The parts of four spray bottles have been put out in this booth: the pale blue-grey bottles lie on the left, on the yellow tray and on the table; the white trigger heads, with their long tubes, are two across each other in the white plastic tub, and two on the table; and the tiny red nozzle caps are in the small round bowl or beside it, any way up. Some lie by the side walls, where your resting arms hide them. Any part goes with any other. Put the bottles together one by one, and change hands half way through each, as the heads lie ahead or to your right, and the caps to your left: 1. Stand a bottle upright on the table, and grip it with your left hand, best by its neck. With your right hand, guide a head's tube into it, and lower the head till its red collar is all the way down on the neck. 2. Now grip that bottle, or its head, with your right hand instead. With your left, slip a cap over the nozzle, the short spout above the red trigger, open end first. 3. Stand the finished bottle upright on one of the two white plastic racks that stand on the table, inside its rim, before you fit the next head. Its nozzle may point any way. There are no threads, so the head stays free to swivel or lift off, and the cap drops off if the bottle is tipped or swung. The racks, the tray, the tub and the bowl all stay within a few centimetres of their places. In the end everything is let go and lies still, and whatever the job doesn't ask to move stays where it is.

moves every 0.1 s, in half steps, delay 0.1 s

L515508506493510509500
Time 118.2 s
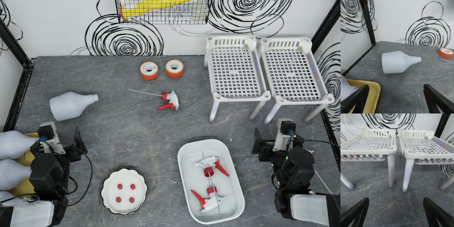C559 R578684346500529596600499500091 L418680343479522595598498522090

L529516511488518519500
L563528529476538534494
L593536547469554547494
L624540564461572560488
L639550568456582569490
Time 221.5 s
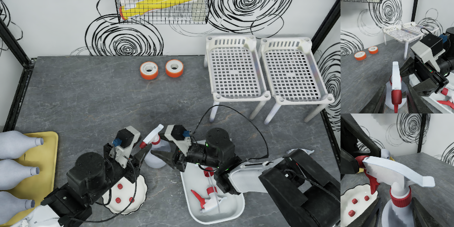C559 R489676331405515527528504596051 L484660326560527575578499438033

R517488492507478507505 L495514491494500503500
R527502489505468507505 L489518487491500505500
R527516495504462504507 L479508469491502507500
R518522498504456504500 L473494455493504507500
R504514496506458505500 L463484439492512513500
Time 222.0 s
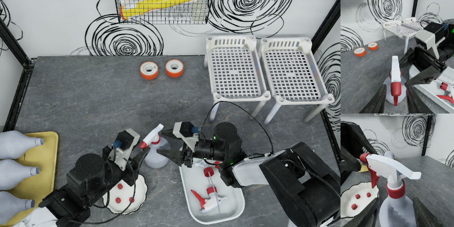C559 R493677333402511514514505599059 L481661323559531574578499438033

R501510494506464505500 L455494433487520523500
R500506486504476502500 L427520431477530542505
R500506486502484502500 L401532434470538555505
R501506488500490500500 L375536433464542566507
R503504494500494500500 L368544421458550572505
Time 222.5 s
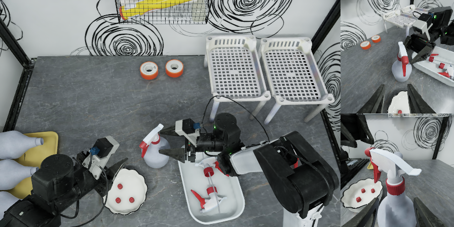C559 R493678332400508500501503600059 L462659316555550568573511433040

R502502496 L365556410449558575507
L366560404445562574505
L362562400441566576507
L360554400441568576505
L354542403445566576508
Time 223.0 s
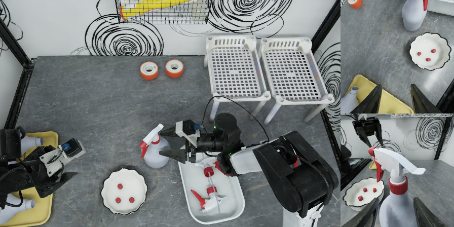C559 R493678332400508499499502600059 L430668309531588536549517415050

L349538412447562577506
L360536418448554571506
L372532425451548563500
L406518441463536546500
L435508454472526531500
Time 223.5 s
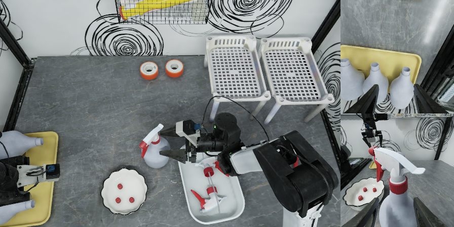C559 R493678332400508499499502600059 L402676298493600505516506402058

L468504466482518518500
L487502476485510508500
L498504480490506503500
L502502482490502499500
L504502482492502497500
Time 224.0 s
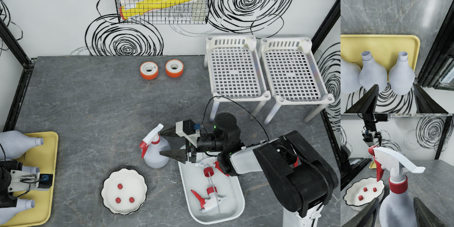C559 R493678332400508499499502600059 L398676297486599502511503401058

L506502483492500497500
L506502483492500497500
L506502485492500497500
L505502489494500497500
L505502493
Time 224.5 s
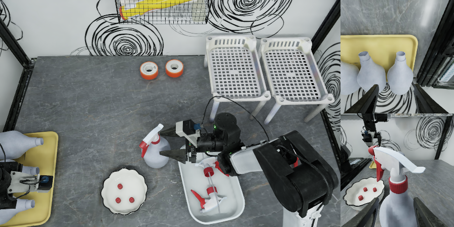C559 R493678332400508499499502600059 L399676295487599499510501401058

L502500496
hold
hold
hold
hold
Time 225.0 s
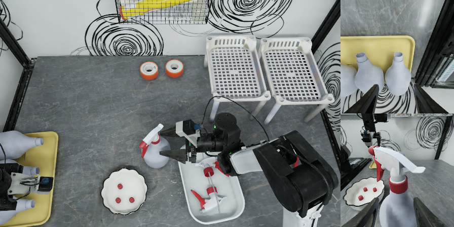C559 R493678332400508499499502600059 L399676294487599498510499401058

R496500502 L496510502492500497500
R494500503 L492518499483502492500
R483502504 L483540504465502486500
R475502503 L475550509456502481500
R470502503498500500496 L472548517460502483500
R464502498 L474540515467502486500
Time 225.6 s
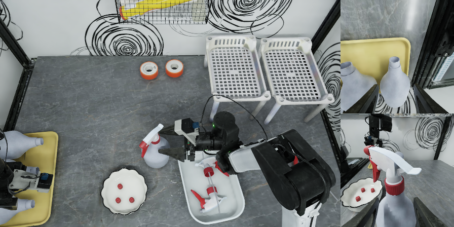C559 R491679333400508499499501600058 L396687295498596474509474404058

R468502496 L485524508483502494500
R478502498 L490518501494502497500
R486502498 L495524491500502500496
R492502499 L498538486
R492502497 L500546482500502500494
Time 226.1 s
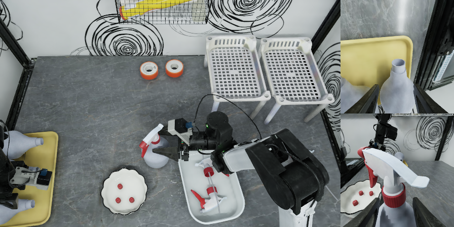C559 R488679333400508499499502600056 L395693294502594465508465407055

R493502495 L498544486
R493500495498500500494 L495532493
R494500495498500500494 L494522497502502502500
R496500498500500500488 L494512503
R498500500500500500488 L496506504
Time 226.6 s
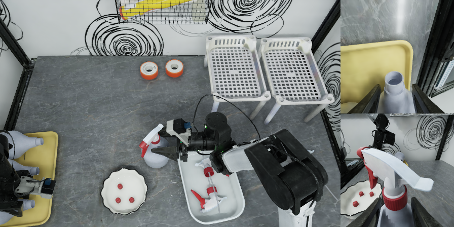C559 R487679333400508498499503600047 L395699292502594465508465407052

R500500500500500500488 L498506502
R500500500500500500488 L498504500
R500500500500500500488 L498504500500502500494
R500500500500500500488 L498504498500502500494
R500500500500500500494 L500504498500500500488
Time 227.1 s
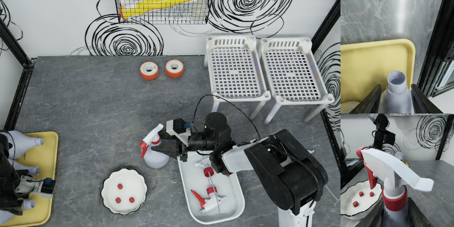C559 R487679333400508499499503600037 L395699292501594466507466406047

R500500500500500500494 L500502498500500500488
R500500500500500500494 L500500500500500500488
R500500500500500500504 L500500500500500500488
L500500500500500500488
L500500500500500500488
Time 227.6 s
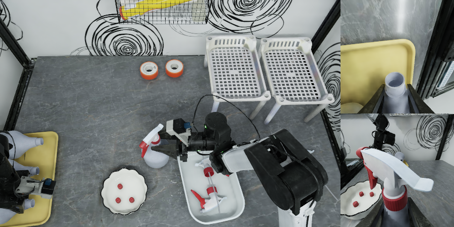C559 R487679333400508499499503600036 L395700292501594466507466406035

L500500500500500500494
L500500500500500500494
R500496498498500498500 L500500500500500500494
R500492498 L500500500500500500504
R500470498494500495500
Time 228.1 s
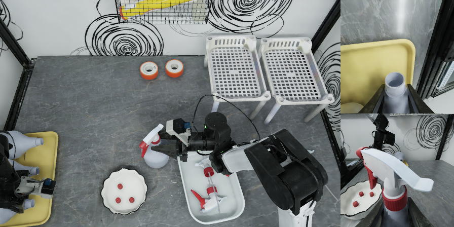C559 R487679333400509499499503600036 L395700292501594466507466406035

R502448496493498495500
R502406496494498497500
R502370496
R500338498 L503488494498500500500
R502328496 L505478491494500497500
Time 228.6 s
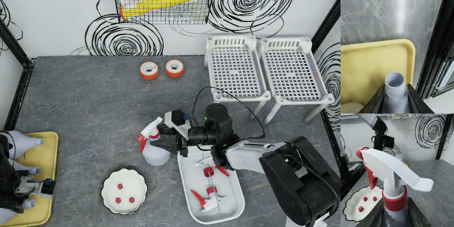C559 R486664334401510499500506600036 L395700292501594466507466406035

R505332494 L505452491
R507344491496500498500 L505426493
R517356496496504498500 L500408500500500500500
R526362503498510500500 L500402500502500502500
R556390520498524500500 L503418494
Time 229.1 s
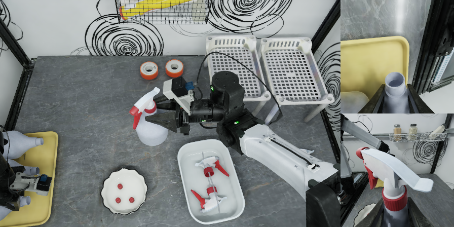C559 R486633335400509500500502600036 L394690293501594466507466406035

R585414536500536500500 L507438491498500500500
R617446555500550500500 L508460487
R632466563500558500500 L507472489
R642482564500564500500 L505476493
R643492567500566500500 L502478496
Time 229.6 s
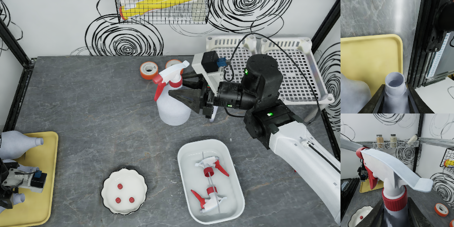C559 R506623346405509529530503595036 L394685292502593464507464407035

R645490569502566500500 L502478498
R647486569504566500500 L502478498
R646486565504566500500 L502482498
R644484563506566501500 L502488498
R646482561506566501500 L502496498
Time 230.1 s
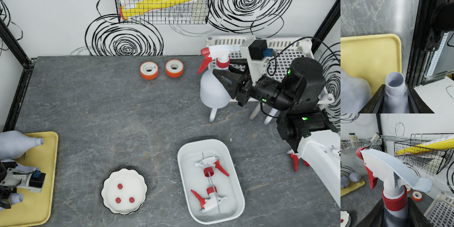C559 R534625361426512566567504574036 L395682292502594465507465406035

R648480561508568501500
R650478561508568501500
R650476561510568501500
R652476565510568499500
R655470570512570499500
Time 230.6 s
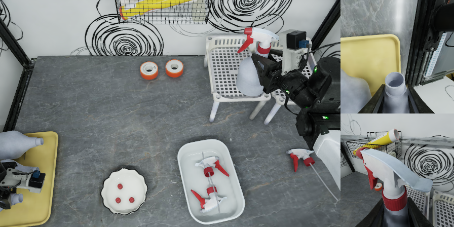C559 R561628374459515590591504540036 L395682292502594465507465407035

R657458572514570498500
R657448568519570496500
R648450563519566496500
R639458556521560496500
R613480555519548496500
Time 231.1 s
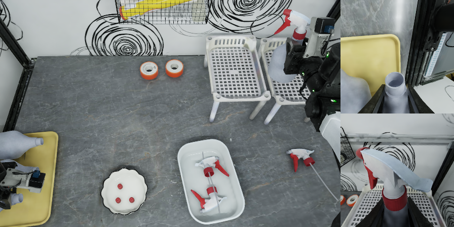C559 R588629389499517599600501501036 L395682292502594465508465407035

R592498557516538498500
R566508572516526498500
R551510586518516498500
R540498589521510496500
R533492582523506497500
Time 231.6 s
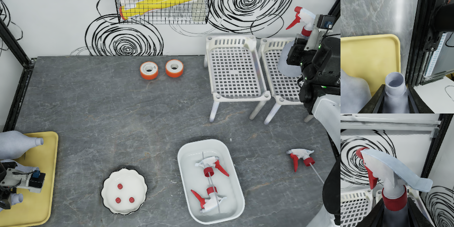C559 R599643405513519597599501486036 L395682292502594465508465407035

R527490559523504497500
R524492541523504497500
R520496518521504496500
R519496508521504496500
R518502502514504498500
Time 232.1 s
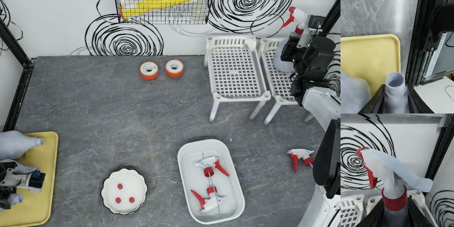C559 R600650413514514598599501486036 L395682292502594465508465407035

R516510498510504499500
R517512496506504499500
R517512496506504499500
R517512496
R517510496
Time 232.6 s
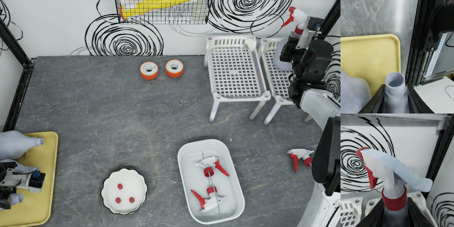C559 R600650414514511598599501486036 L395682292502594465508465407035

R517510494
R517510494
R517510494
R515510496
R512510497
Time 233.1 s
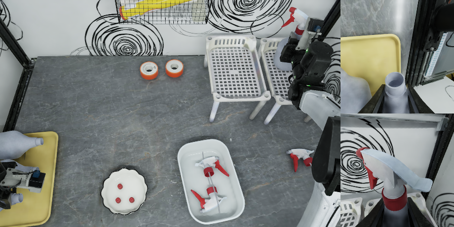C559 R601650413514509599599501485036 L395682292502594465508465407035

R508510497
R506510499
R504510498
R502508500
R502508500
R502508500
R500508500
R500508500
R500508500
R500508500
R500508500
R500508500
R500508500
R500508500
R500508500
R500506500
R500506500
R500506500
R500504500 L513494510506492499500
R500500500 L526488517512484497500
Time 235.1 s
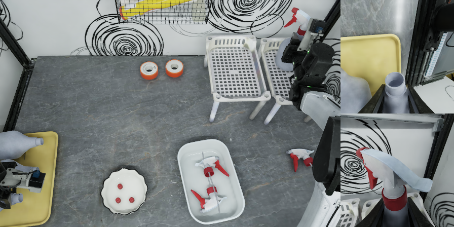C559 R602650413515508598599501484036 L395682292502594465508465407035

R500500500496500502540 L556466543530476497500
R500500500496500500540 L581444566547468495500
R500498500498500500538 L605418588562462489500
R494470501508496499516 L619406604569458480500
R492450503514496498508 L629402609568458467500
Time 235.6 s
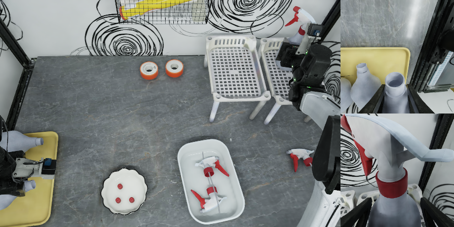C559 R604658413517518597598500482088 L411670304506600495522494403035

R490442503518496498500 L633402610567458457500
R490428501518494498500 L636394616563464445500
R490416499518496498500 L641386621564470435500
R491418495516496498500 L645382625561480424500
R489416489516496498500 L647384621560488416500
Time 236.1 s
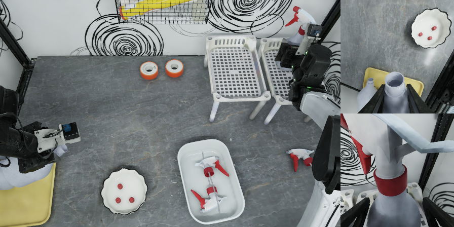C559 R604658413517518597598500482089 L436655322533589530539516409035

R487410474518496498500 L649408603555500408500
R484408462518496498500 L653428588551510401500
R481412439516496498500 L655470556542526398500
R478414427516496498500 L655486540540536398500
R475424415514496498500 L650494529535548403500
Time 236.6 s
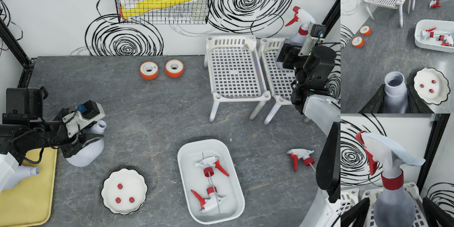C559 R603653405518517597598500482089 L460658331571559539543508410035

R472430408514494498500 L646496525530558409500
R472452406504492498500 L636498523525562418500
R473472404496488498500 L625504512522564428500
R480498395478484498494 L600500505523556442500
R485524382462480498494 L574498500523548454500
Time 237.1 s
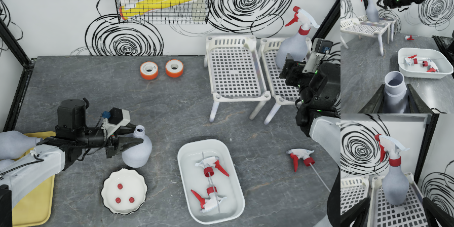C559 R600652383515525596599498485085 L486673335597522512514490401035

R489542362448478496488 L541492495526532469500
R487558350440474497488 L521492494525522479500
R484574341430472498488 L509486495524514485500
R482586337426470500488 L505494494519512488500
R489598346416468499488 L505494493515510492500
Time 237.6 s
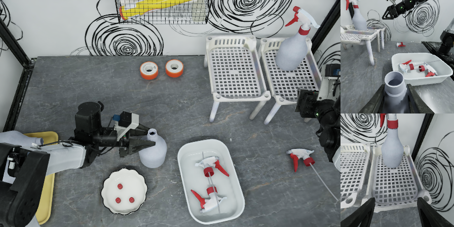C559 R603659359508554584600492495066 L489676336599513505506494400035

R494604354409466500488 L503492490513508493500
R508604380403464501488 L503488492511508493500
R519596404403464501488 L503488490511508493500
R522592426409466504489 L503488490511508493500
R522584434415468502494 L503490492509508493500
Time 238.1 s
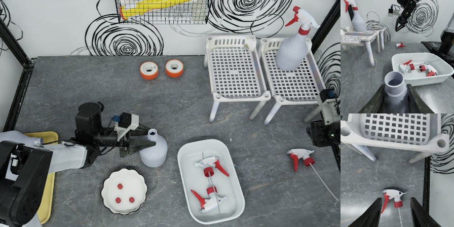C559 R609679340499591540599495515044 L489676336599511504504496400035

R514556447436476501500 L503492492507506495500
R509530459456482501500 L501494494504504496500
R500506468476488501500 L500496496
R496494479488492501500
R495490487494496501500
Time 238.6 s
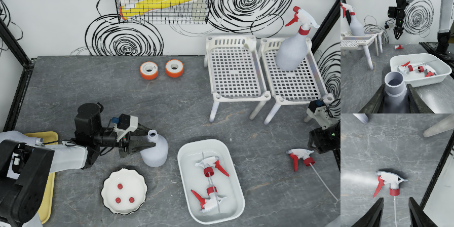C559 R612688334496599513597500526043 L489675335600509501501499400035

R495488493
R494488495
R494488497
R494490497
R494494497
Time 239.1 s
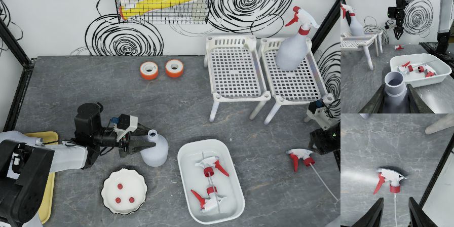C559 R612687334496599512596501527043 L489675335600509501501500400035

R496496498
R496496502
R498496504
R498498504
R498498504
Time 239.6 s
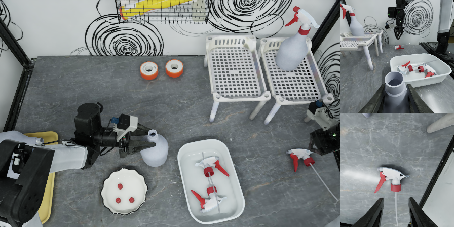C559 R612687333496599511596501527043 L489675334600509501501499400035

R498498504
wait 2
R505504494491502495500 L498506500499500508500
R508512485481504488500 L496512498498500516500
R506530481464506478500 L496500502504500519500
R501550474451504470500 L497476508514500518500
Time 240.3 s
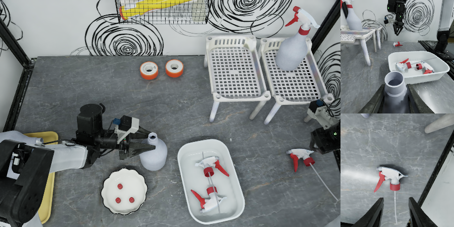C559 R612688333501600504596498527043 L489678334599515500501495400035

R499558476447504470500 L497474508513498513500
R503554474449504470500 L497480506511498507500
R511538477464504476500 L498484504510500503500
R514528479476504481500 L499482506510500501500
R516526480485504486500 L501478506510500499500
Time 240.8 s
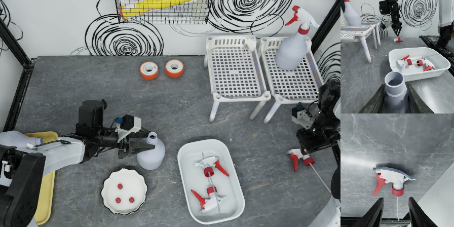C559 R610696332511598484596494529043 L489678334598520501501496400035

R514532481489504489500 L501476508510500499500
R512546479489502493500 L501476508510500499500
R513558475489502495500 L501478506510500499500
R511560471489502495500 L500486504506500499500
R511556473491502495500 L500496500
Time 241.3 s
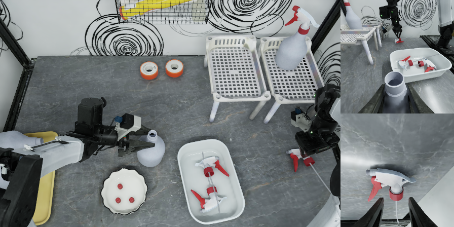C559 R611701331513597482596492528043 L489675334598520502501501400035

R513544477493502495500
R512536479493500495500
R512530481491500495500
R508526479491500495500
R508524479490500497500
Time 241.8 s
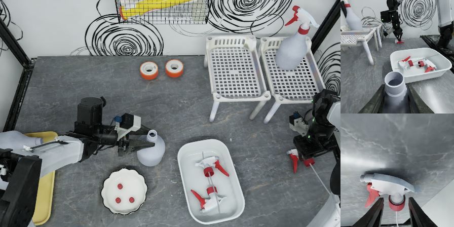C559 R611704331514597482596492528043 L489675334598520502501501400035

R508522479490500497500
R508522479490500497494
R508522479490500497494
R508522479490500497488
R508522479490500497488
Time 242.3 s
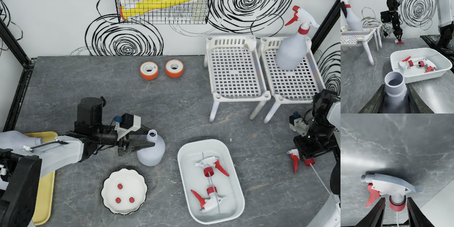C559 R611704330514597482596492528033 L489675335598519502501502400035

R508522481490500497488
R506522481490500497488
R504522480490500499488
R502522480490500499488
R502522480490500499490
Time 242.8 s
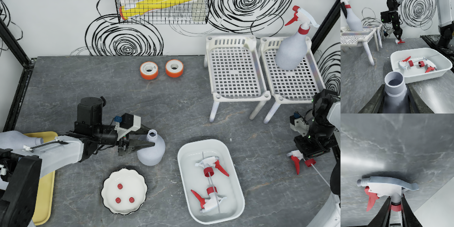C559 R612704331515597482596490528017 L489674335598519502501502400035

R502522478490500499491
R500524478490500501491
R500524478490500501504
R501526476490502501504
R499528476488502501504
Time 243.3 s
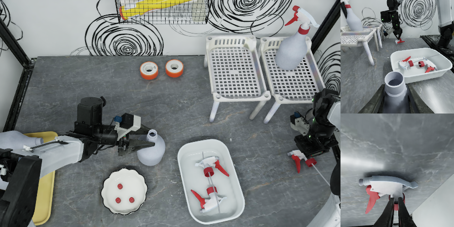C559 R613703331516597483595489528008 L489674335598519502502502400035

R499528476488502501500
R499528476488502501504
R497528475488502503504
R497528475488502503500
R497530473488502503504
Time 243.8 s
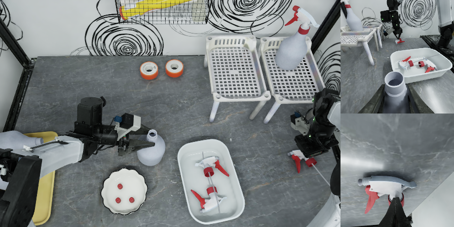C559 R613703331517597483595488528000 L489675335598519502501502400035

R497528473488502503500
R497528475488502503500
R493516469485502504500
R492506463483502504500
R490474465483502504500
R490442465483502504500
R493412475488502503500
R500388496
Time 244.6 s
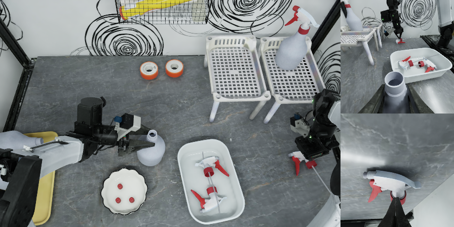C559 R612699328515596477596492529000 L489675334598519502501502400035

R500400500502502498500
R499418494
R496444483
R496460485
R497468492
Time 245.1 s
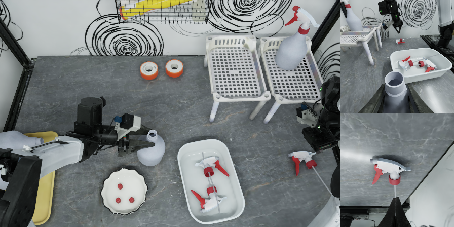C559 R612689329514596477596493529000 L489675334598519502501502400035

R500468496
R500468498
R500470498504500496500
R500472500504500496500
R500480500
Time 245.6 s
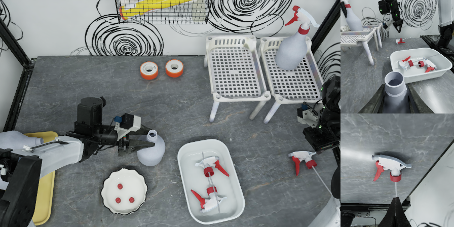C559 R612686329515596478596492528000 L489675334598519502501502400035

R500492500
hold
hold
hold
hold
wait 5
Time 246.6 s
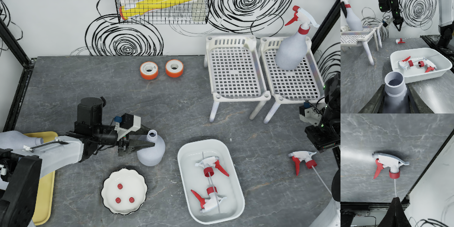C559 R612685329515596478596491528008 L489675334598519502501501400035

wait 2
R500502500500500500540 L500506502
R500502500500500500540 L500510502502500500500
R502500502502500500525 L500516502
R500500502 L500516502
R500500502 L500516502
L500514502
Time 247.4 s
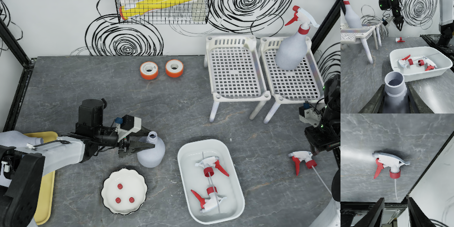C559 R612686328515596477596491528040 L489678334598520501501500400035

L500512502502500498500
L500514502
L500512502
L500512502
L498512502
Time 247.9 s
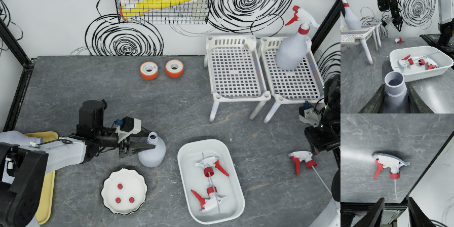C559 R612686329516596478596491528040 L489678334598518501500503400035

L498512502
L498512502
L498512502
L498512502
L498512502
